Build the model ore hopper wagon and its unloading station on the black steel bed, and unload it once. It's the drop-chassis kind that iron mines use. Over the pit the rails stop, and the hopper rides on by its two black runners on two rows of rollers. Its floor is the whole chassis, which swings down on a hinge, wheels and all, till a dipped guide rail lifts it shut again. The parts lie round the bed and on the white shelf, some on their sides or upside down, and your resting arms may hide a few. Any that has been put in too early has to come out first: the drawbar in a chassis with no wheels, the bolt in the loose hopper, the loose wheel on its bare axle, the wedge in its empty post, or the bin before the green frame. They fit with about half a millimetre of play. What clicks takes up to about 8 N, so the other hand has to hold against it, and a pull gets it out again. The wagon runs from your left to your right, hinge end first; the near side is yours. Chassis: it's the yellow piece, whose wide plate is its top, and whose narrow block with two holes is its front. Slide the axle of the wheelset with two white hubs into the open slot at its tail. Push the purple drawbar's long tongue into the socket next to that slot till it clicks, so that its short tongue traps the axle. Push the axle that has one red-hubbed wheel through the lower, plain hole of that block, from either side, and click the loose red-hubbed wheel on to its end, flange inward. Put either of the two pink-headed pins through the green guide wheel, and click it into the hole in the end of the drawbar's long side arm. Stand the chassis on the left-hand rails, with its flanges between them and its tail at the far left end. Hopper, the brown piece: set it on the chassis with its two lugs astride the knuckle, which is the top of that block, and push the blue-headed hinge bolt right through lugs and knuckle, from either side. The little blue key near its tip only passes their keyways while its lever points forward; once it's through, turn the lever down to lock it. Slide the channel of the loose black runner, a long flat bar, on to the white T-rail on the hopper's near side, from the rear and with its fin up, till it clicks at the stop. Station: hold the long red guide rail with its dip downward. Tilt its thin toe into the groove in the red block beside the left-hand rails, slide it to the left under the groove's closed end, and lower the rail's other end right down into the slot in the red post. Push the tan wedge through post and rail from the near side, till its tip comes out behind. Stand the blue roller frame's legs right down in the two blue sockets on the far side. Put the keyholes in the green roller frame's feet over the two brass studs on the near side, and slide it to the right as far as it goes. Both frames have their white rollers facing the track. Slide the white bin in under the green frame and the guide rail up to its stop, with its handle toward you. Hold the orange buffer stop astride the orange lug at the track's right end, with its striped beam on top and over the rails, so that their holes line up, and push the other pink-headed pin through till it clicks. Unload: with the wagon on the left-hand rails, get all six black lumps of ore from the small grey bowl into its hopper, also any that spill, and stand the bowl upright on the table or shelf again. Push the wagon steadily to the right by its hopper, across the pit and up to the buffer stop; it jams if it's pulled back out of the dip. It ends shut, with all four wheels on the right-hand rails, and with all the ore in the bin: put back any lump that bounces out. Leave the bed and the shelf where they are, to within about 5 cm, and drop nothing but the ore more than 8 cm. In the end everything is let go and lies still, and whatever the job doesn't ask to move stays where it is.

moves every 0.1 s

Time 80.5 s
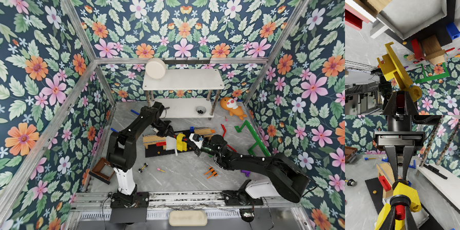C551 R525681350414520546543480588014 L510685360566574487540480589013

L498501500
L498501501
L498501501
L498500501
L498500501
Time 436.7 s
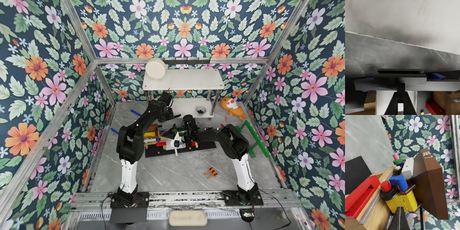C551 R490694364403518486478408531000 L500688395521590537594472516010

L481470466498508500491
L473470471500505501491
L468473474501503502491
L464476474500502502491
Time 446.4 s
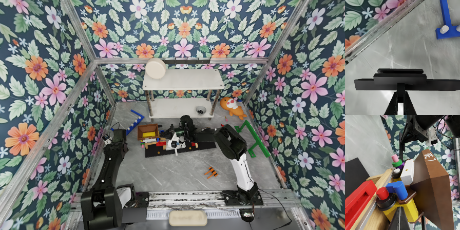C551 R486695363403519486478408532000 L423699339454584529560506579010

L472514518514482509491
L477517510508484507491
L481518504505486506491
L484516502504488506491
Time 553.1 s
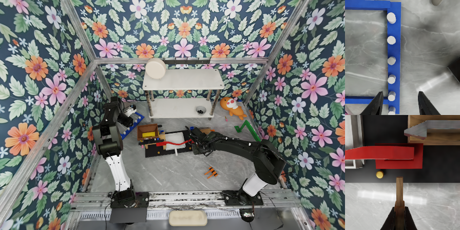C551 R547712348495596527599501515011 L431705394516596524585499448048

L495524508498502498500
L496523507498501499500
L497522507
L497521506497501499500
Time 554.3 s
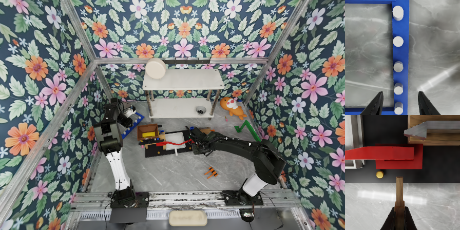C551 R547712348495596527599501515011 L429711397517596522584497446048

L501514499
L501512499
L500507500
L500502500
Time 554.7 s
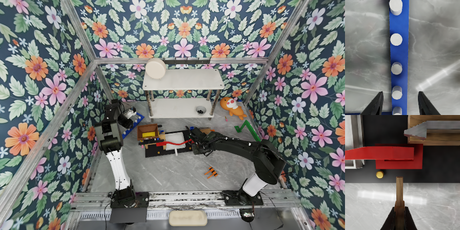C551 R547712348495596527599501515011 L429715397518597519584495447048

hold
hold
R498500503501492501490
R496499504501484502490
R497499505501481502490
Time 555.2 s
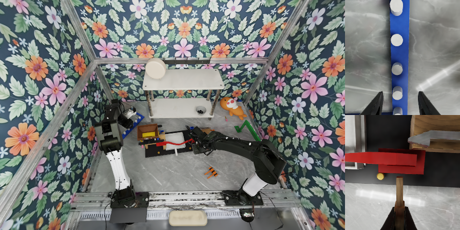C551 R547711350493596527598501522011 L429715397517597519584495446048

R498499502501480502490
R502500501500485501490
R506500500500489500490
R506500500500493501490
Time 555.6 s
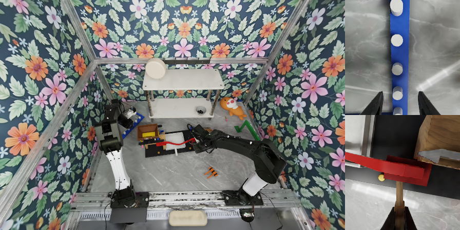C551 R548711351490596525594501534011 L429715397517597519584496446048

R504500501501496501490
R503499502
R502499503
R501499503
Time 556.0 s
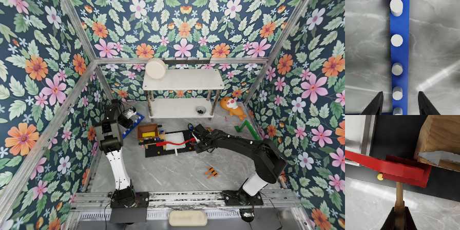C551 R548712352489596525593501537011 L429715397518597519584495446048

R501499503
R502499503
R504499504
R506499504
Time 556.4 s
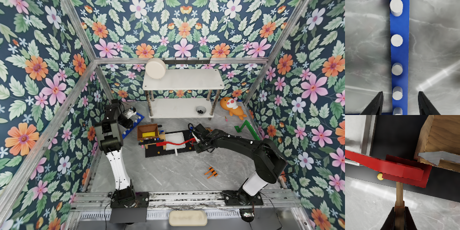C551 R548712352488596524593502538011 L429715397518597519584495446048

R507499504
R507499504
R506499504503502500490
R505500503503504500490
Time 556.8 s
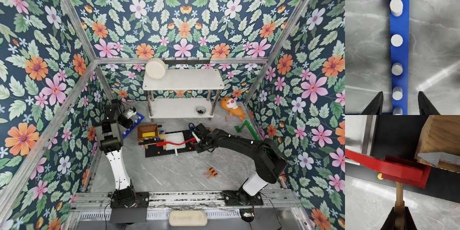C551 R549711352487596523592503539011 L429715397518597519584495446048

R503500503503506499490
R502499503502508499490
R502499503502509499490
R501499503502509498490
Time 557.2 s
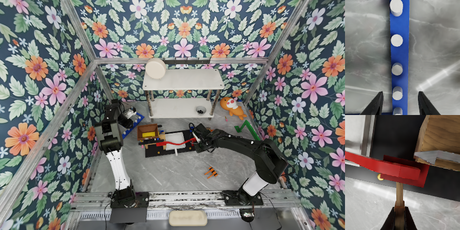C551 R548712352487596524594504535011 L429715397518597519584495446048

R501499503502509498490
R500499504502509498490
R499499503502509498490
R497500503501509498490
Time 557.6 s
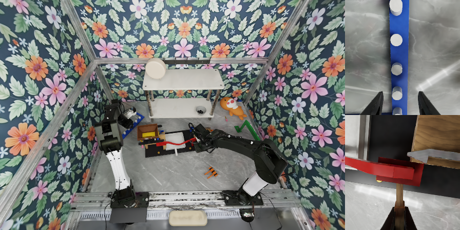C551 R548711352489596525596503529011 L429715397518597519584495446048

R497500503501509498490
R497499504501509498490
R497500505501510499490
R496500506501509499490
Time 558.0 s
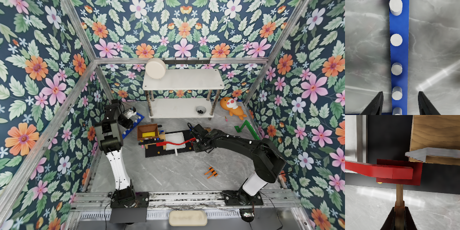C551 R548711352491596525597503522011 L429715397518597519584495446048

R495500507502509499490
R496500509502507498490
R496500512503505498490
R497500512503504499490
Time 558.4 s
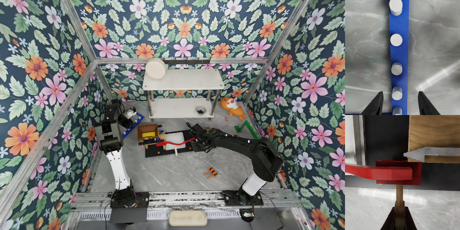C551 R547711352493597524598503518011 L429715397518597519584495446048

R497500512504503499490
R497500512504503499490
R497500512504503499490
R497500512504503500490
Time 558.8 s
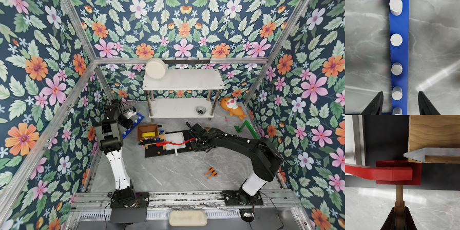C551 R547711352493597524598503517011 L429715397518597519584495446048

R497501512504503500490
R497501511505503500490
R497501511505503500490
R497500512505502500490
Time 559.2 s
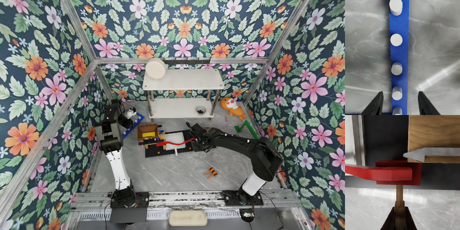C551 R547711352493597524599503517011 L429715397518597519584495446048

R497501511505502500490
R497501511505502500490
R497501511504502500490
R497500511504502500490
R498500507504501500490
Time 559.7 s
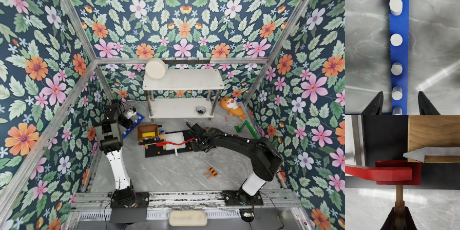C551 R547711352494597524599502516011 L429715397518597519584495446048

R498500504503500500490
R498501501
R498501500
R499501497502500500490
R501502489498499500490
R502501485497499500490
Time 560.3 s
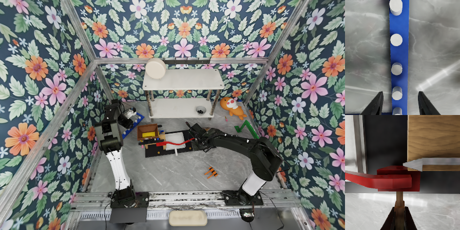C551 R547711354494596527599502515011 L429715397518597519584495446048

R502501484496499500490
R503501484496498499490
R503501483496498499490
R503501483496498499490
R504501483495498499490
